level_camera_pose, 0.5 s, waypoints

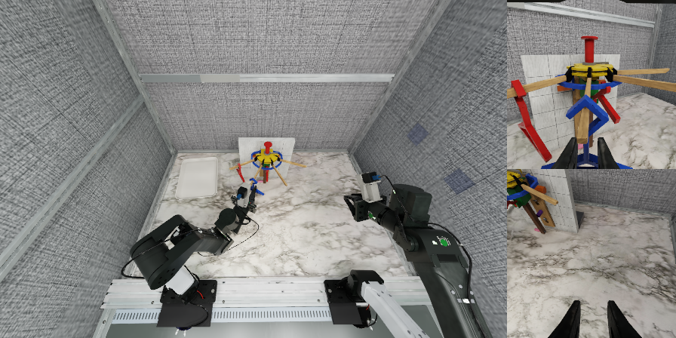R 339 521 304, -20 58 79, 97 0 24, 27. L -4 591 393, 42 -13 90, 91 0 -42, 20. Camera 796, 0 77 64, 100 0 0
R585630326480558579597500524027 L499648348542487590591500458020

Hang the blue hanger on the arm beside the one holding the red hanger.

R585630326480558579597500524026 L493649337542487590591500458021
